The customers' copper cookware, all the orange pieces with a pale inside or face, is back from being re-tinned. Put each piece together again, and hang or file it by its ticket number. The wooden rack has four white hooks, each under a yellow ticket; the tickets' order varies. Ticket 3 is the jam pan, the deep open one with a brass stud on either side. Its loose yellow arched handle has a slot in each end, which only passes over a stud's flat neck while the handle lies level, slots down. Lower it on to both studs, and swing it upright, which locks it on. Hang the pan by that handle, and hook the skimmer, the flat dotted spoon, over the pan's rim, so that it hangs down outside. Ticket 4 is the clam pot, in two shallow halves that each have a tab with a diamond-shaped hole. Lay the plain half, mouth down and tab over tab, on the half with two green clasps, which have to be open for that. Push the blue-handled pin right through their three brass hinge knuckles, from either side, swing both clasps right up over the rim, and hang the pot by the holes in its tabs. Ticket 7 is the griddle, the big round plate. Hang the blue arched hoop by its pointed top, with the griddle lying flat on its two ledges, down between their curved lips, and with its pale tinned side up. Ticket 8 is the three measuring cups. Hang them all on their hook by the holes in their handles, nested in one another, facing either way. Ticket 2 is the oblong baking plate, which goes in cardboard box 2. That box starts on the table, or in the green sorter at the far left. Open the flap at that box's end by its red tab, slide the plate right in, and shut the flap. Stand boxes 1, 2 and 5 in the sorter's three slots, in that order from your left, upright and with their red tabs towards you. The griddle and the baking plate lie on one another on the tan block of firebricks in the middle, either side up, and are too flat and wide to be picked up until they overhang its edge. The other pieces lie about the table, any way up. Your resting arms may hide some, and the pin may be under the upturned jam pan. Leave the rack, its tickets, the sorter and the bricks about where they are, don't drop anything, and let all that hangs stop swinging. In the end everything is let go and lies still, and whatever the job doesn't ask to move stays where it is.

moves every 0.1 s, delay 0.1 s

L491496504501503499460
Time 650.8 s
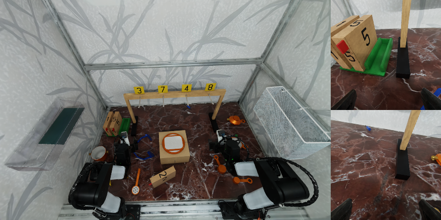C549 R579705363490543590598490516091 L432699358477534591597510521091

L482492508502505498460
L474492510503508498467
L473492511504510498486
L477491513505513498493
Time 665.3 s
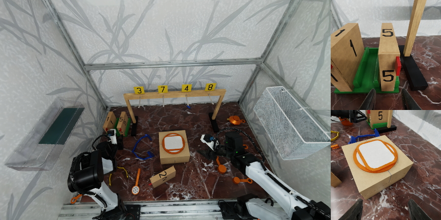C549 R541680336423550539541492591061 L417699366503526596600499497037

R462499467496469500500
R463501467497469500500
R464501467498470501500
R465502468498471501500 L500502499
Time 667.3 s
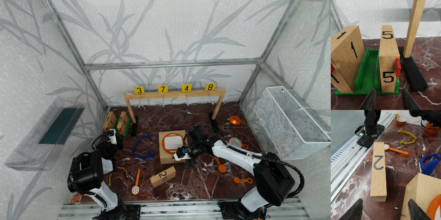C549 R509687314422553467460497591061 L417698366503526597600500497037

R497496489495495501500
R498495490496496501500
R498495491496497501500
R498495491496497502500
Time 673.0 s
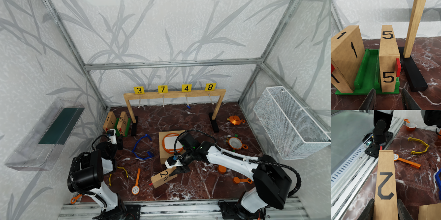C549 R499682303424553461456502590027 L417698366503526597600500497037

R502457509507498500490 L519491487500508502523
R501464509507497500490 L519490487501508502512
R501464513510496499490 L525482483503511504500
R503467515511496497490 L529482478504513504500
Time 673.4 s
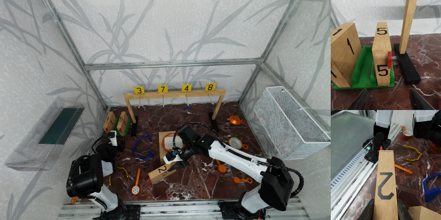C549 R498671306425555463453496588027 L420697362507527596600501493059

R503477513509497497490 L526487481503512503500
R504483515509496497490 L528484479503514504500
R505489516508496495490 L531483477503515504500
R502484522510496495490 L536481469503517505500
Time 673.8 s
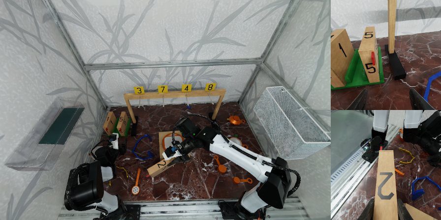C549 R498662310427560466450488586027 L427694354515526595598504483059

R502486518509496497490 L529485477503514503500
R504491520509496496490 L530489476501515503500
R506496524510495495490 L532492473500516503500
R505497532512495495490 L537488466500518504500
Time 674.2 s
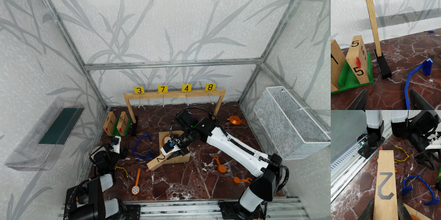C549 R497657316430565470447481583027 L434689347525523594596509472059

R506499526510495496490 L532490473501516503500
R507501515506496497490 L532494472499516503500
R506502505503497498490 L533499469497516502500
R504502503 L537494463498517503500
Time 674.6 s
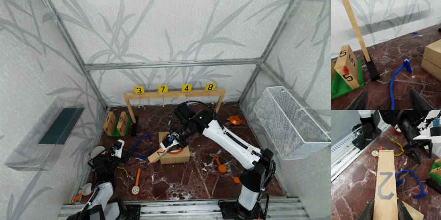C549 R497656322433569473444476579027 L442683339536521591591514460059

R502501504 L531495470498515502500
R502500504 L531499470496515502500
R501500504 L532500469494516502500
R501500504 L535493465496517502500
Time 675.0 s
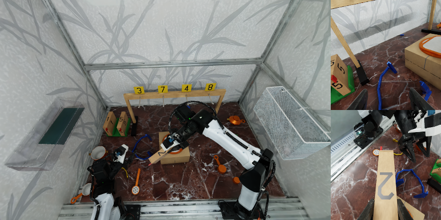C549 R498656322433569472443476578027 L450680331547522586584518449059

R500500504 L529488471499515502500
R500500503 L528486471499514502500
L530487470498515502500
L529485470499515503500
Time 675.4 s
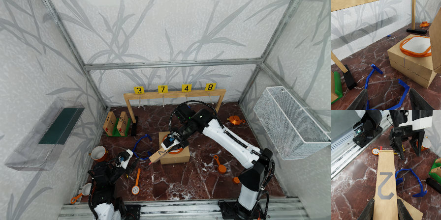C549 R498657323433569473443475578027 L458677323557523579576521439059

L528483471500514503500
L524486473499512502500
L523487474500511502500
L514489483500507502500
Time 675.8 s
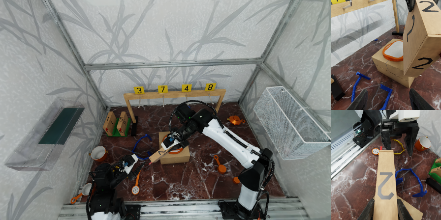C549 R498657323433569473443475578027 L467672315567524570566523429059

L511490486501505502500
L509490487502504502500
L510488487503504501500
L509487488503504501500
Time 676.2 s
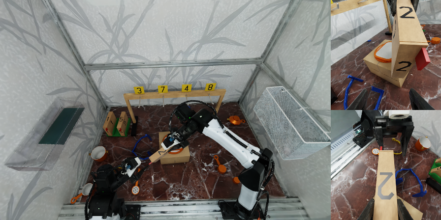C549 R498656323433569473443475578027 L470672312570526566562523425059

L507487490503503501500
L506487491503503500500
L507487491503503500500
L507486490503503500500
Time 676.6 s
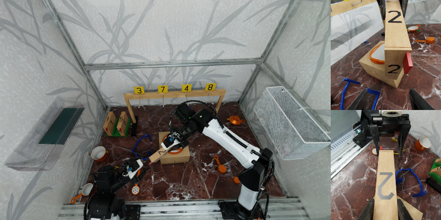C549 R498656323433569473443475578027 L472672310572527564559524423059

L506486492504502500500
L503486494504501500500
L501488496
L500488497
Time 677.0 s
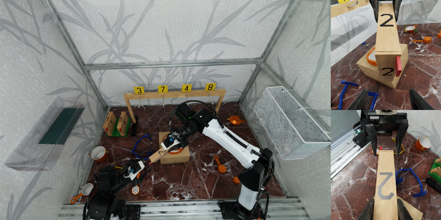C549 R498656323433569473443475578027 L473671309573528563558525422059

L501488497503501499500
L501487497503501498500
L501489497503501499500
L501493497
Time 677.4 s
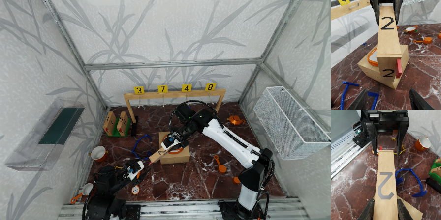C549 R498656323433569473443475578027 L473669308573526563558527423059

L502497497
hold
hold
hold
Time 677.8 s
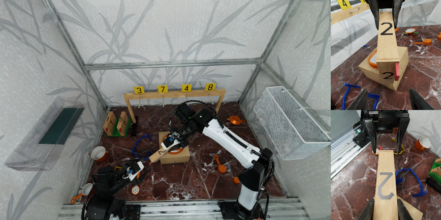C549 R498656323433569473443475578027 L473668308573525563557527423059

hold
L507500511
L513499519499499500500
L515498524
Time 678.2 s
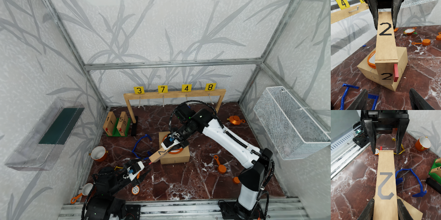C549 R498656323433569473443475578027 L476669308575527560555525420059

L512499523502495500500
L509497520505494499500
L508498516506495499500
L506505514503495499500
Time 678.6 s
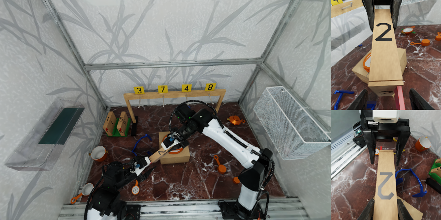C549 R498656323433569473443475578027 L481669313575527560555525420059

L504510513502495500500
L503509511501496500500
L504508510502497500500
L504507510502497499500
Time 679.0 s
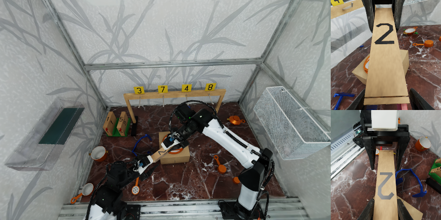C549 R498656323433569473443475578027 L483670315574527562556526421059

L505509509
L502507508
L500505506
L499503505
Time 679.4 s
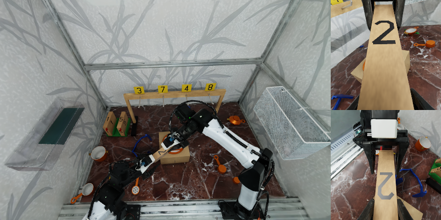C549 R498656323433569473443475578027 L484672316574526562557526422059

L499505504
L499506503
L499507503
L499506502
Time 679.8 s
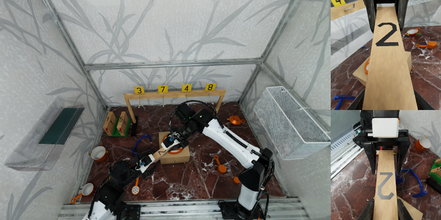C549 R498656323433569473443475578027 L484672316573526563558526423059

L500502502
hold
hold
hold
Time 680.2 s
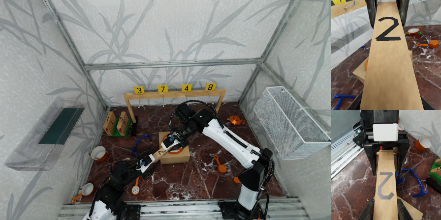C549 R498656323433569473443475578027 L484673317572526564558527423059

hold
L500501499499500501460
L500501499499500501460
L500501500499500501460
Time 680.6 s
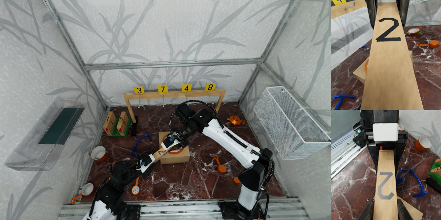C549 R498656323433569473443475578027 L484673317573526564558527423028

L499501500499500501473
L499501500499500500473
L499501500499500501473
hold
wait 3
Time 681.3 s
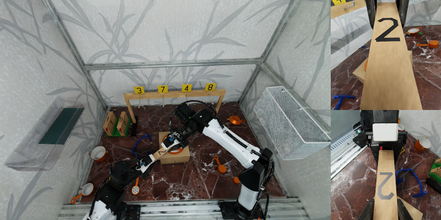C549 R498656323433569473443475578027 L484672317573526564558527423028

hold
R500500500500500499514
R500500500500500499512
R500501500500500499511
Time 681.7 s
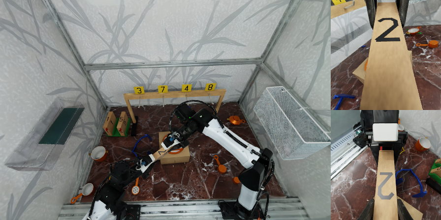C549 R498655323433569473443474578038 L484674317572529563558525422028

R500504499 L501495500
R501505499 L501490501505501497490
R501505499 L501490501505501497490
R510497501 L501490501505500497490
